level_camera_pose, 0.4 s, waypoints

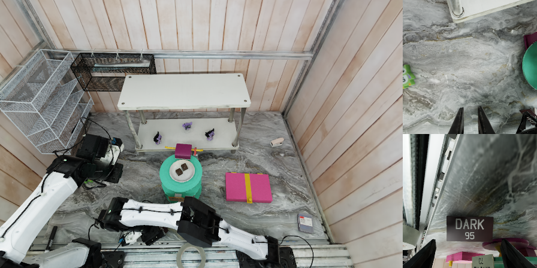R -152 839 230, 36 91 18, -48 2 88, 77. L -303 696 379, 10 90 43, 97 0 -23, 15. Camera 882, 1 78 63, 100 -1 0
R462710308536591518452502588077 L424674345510590543597500477015

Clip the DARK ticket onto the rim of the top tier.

R462714309534592518453500588078 L424674345510589544597500477015
